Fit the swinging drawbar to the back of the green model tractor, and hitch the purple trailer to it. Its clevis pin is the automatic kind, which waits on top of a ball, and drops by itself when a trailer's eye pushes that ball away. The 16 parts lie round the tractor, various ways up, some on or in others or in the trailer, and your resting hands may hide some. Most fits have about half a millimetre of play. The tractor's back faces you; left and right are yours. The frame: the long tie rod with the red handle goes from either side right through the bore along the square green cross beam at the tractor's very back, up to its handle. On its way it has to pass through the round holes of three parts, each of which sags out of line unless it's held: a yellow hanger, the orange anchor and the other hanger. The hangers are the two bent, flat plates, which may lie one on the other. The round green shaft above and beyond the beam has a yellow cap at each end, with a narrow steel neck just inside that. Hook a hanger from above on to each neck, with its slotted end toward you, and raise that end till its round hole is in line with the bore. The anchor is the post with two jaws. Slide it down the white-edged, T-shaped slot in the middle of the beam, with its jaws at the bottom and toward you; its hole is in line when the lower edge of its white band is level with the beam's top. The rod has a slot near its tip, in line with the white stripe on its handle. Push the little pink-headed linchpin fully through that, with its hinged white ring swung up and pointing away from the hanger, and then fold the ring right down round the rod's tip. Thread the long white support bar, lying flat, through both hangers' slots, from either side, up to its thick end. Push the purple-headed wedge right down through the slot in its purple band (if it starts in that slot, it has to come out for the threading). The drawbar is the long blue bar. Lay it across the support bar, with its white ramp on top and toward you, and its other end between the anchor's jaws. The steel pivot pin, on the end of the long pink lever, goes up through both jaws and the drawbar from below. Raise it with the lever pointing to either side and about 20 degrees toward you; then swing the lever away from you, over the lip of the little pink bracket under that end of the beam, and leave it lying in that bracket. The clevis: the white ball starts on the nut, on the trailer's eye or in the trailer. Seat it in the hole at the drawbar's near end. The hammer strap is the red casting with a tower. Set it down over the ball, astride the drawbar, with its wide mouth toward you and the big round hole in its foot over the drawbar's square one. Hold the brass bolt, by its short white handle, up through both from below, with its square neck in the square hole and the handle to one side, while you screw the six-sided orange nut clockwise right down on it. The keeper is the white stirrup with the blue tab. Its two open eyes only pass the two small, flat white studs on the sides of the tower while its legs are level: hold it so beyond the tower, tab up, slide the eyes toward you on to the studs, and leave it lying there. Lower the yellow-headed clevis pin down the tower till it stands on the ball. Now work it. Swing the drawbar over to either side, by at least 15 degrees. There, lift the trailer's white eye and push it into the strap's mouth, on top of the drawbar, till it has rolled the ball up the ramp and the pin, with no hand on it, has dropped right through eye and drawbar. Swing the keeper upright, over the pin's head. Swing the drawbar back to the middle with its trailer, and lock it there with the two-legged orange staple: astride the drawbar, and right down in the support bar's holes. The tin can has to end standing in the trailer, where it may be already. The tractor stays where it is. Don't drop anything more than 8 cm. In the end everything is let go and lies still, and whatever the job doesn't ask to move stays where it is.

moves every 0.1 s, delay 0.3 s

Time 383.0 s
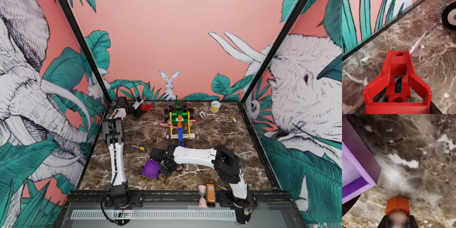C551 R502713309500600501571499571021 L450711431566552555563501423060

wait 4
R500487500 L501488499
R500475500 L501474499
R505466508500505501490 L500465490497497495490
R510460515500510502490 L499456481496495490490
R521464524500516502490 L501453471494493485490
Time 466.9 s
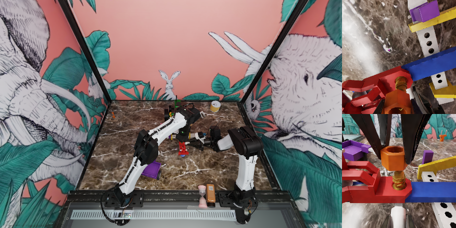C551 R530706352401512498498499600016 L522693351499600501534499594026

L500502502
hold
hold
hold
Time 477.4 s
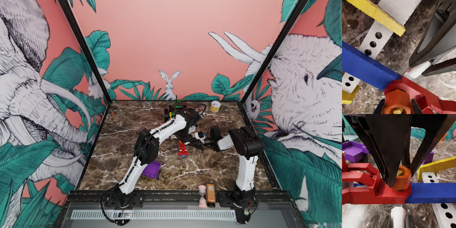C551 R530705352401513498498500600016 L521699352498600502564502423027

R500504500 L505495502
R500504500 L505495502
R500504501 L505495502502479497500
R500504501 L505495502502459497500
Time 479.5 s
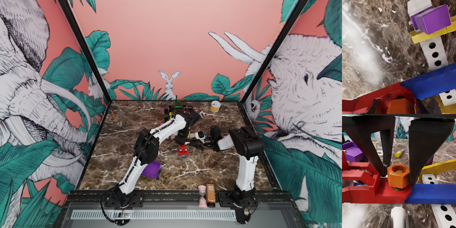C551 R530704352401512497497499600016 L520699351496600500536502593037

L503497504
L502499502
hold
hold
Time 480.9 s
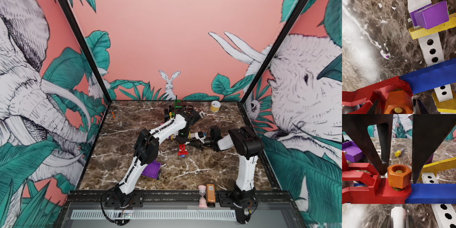C551 R530705352401512498497499600016 L521698352498600501533500594037

L500502500500507500500
L501502500499514500500
L501501500499519500500
L501501499499522500500
L501501499499524500500
L501500498499525500500
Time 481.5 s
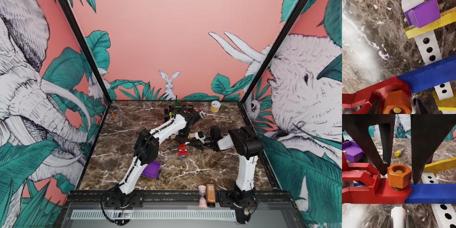C551 R530705352401512498497499600016 L521698352498600501540500591037

L501500498499518500463
L501501498499511500463
L501500498499506500475
L501500499500503500475
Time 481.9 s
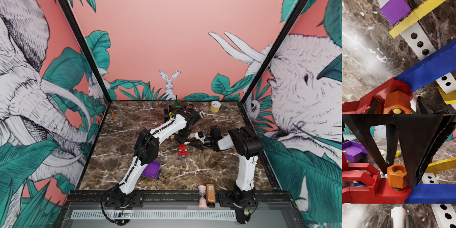C551 R530705352401512498497499600016 L521699352497600501559500581032

L501500499500501500475
hold
hold
hold
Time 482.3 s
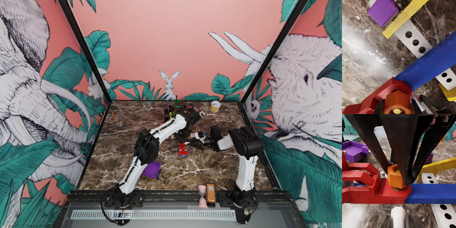C551 R530705352401512498497499600016 L521699352497600501565501576026

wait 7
L501501499
L501501499
L501501499499520500490
L501501499499540501490
L501501499498556501490
L501501499498565501490
L501501499498569501490
L500501499498571502490
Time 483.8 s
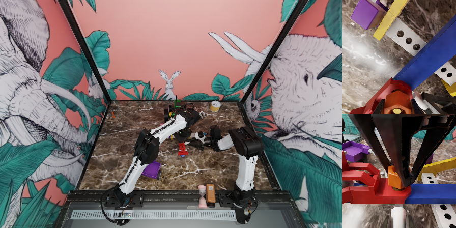C551 R530705352401512498497499600016 L521699352497600502578501562026

L500501499498572502490
L500501499498573502490
L500501499498573502490
L500501499498574502490
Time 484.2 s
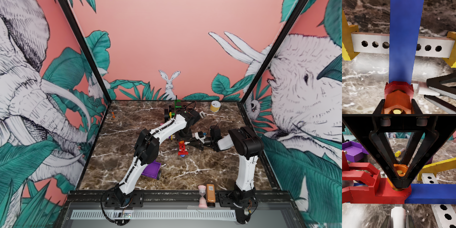C551 R530705352401512497497499600016 L521699352497600502600503503026

L499501499498555501490
L499501499499534501490
L499501499499519500490
L499501500499512500490
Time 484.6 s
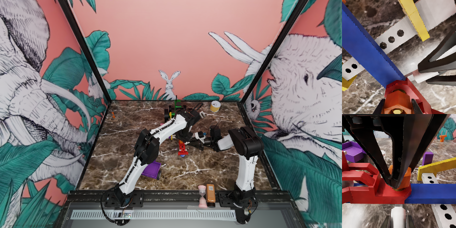C551 R530705352401512497497499600016 L521699352497600503581504441026

L499501499499508500490
L499501499499505500490
hold
hold
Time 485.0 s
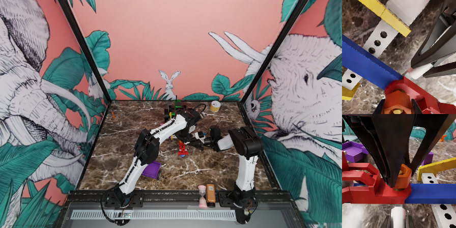C551 R530705352401512498497499600016 L521699352497600503567504426026

hold
hold
hold
hold
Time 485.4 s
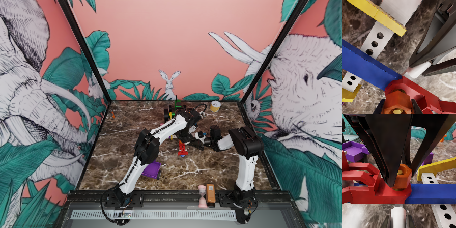C551 R530705352401512498497499600016 L521699352497600503564504423026

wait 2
L499500500499499500514
L499500499499499500513
L500500499499499500512
hold
L499499502
L499499502
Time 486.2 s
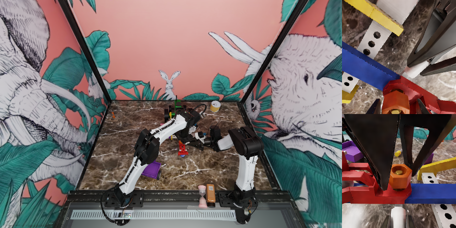C551 R530705352401512498497499600016 L521699352498600501564502423038

L500499502502480500500
L500499502502460500500
L499499502502443499500
L499499503502435499500
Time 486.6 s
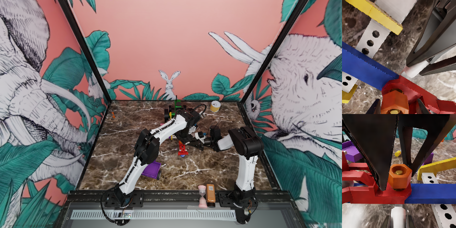C551 R530705352401512498497499600016 L521699351498600501565502424038

L500499502502431499500
L500499502502429499500
L500499502503428499500
L500499502503428499500
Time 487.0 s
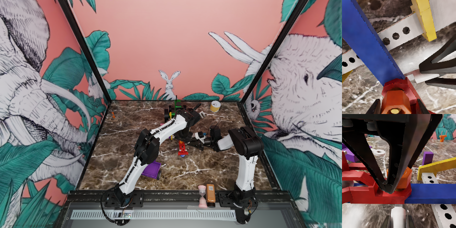C551 R530705352401512498497499600016 L521699351497600501594503465038

L500499502503427499500
L499499503503427499500
L499499503503427499500
L499499503503427499500
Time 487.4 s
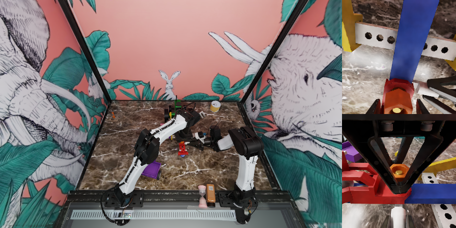C551 R530705352401512498497499600016 L522699351498600500595502532038

L499499503502447499500
L499499503502467500500
L500499502501483500500
L500499501501492500500
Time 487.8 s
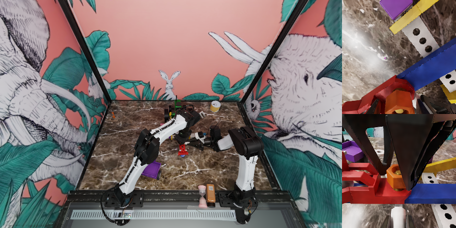C551 R530705352401512497497499600016 L522699351498600500553501585038

L500499501501496500500
hold
hold
hold
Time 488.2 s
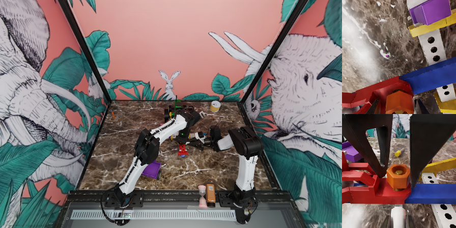C551 R530705352401512497497499600016 L522699351498600501535500594038

hold
L500499501500501500462
L500499501500501500462
L499499500500501500474
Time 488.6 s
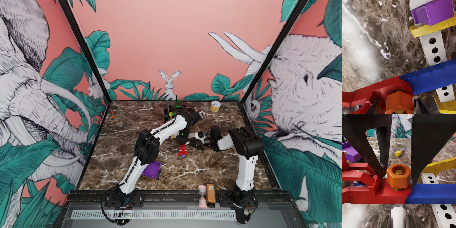C551 R530705352401512497497499600016 L522699351498600501533500594038

L500499499500501500474
L500499499500501500474
L500501500
L500503500
L500503500499520500490
L500503500499540501490
L500503499499557501490
L500503499499567502490
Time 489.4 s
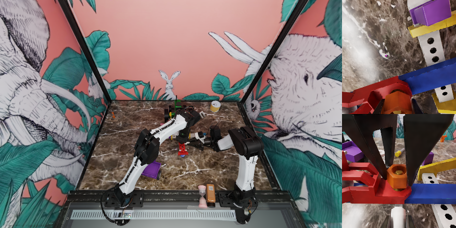C551 R530705352401512497497499600016 L522699352498600501535500594027

L499503500499574502490
L500503500501583503490
L501503500502590503490
L501503500502597503473
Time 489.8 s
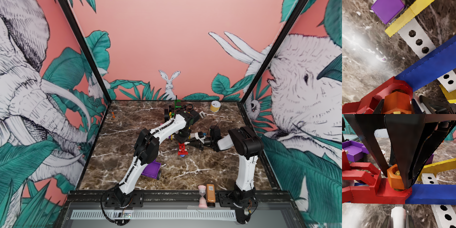C551 R530705352401512497497498600016 L522699352499600499565501576027

L502502500502602503472
L502502500502608503471
L502502500502610503490
L502502499501609503490
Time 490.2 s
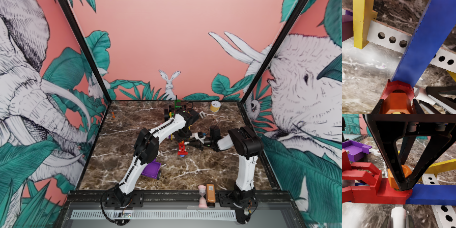C551 R530705352401512497497498600016 L521699352499600499594501534030

L503502500501587502474
L503502500501570501474
L503502500501556501473
L503502499501542501490
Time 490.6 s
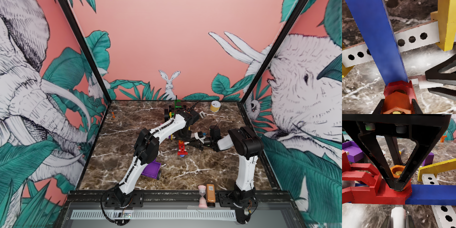C551 R530705352401512497497499600016 L520699352498600500595502470028

L503502499501532501490
L503502499501524501490
L503502499501518500490
L503502499501516500490
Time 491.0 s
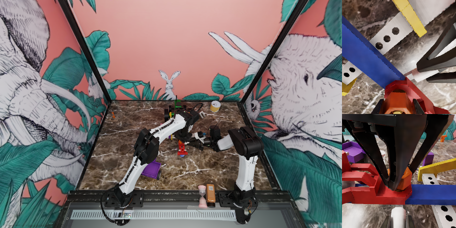C551 R530705352401512497497499600016 L520699352498600500578502437029

L503502499501514500490
L502502499501511501490
L502502500501509501490
L502502500501506500490
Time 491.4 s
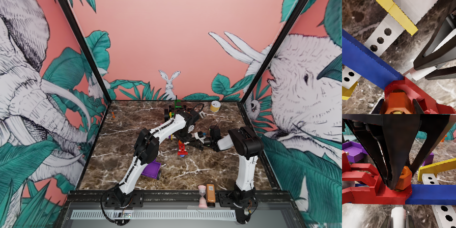C551 R530705352401512497497499600016 L521699352498600500572502430029

L502502500501503500490
L501502500
hold
hold
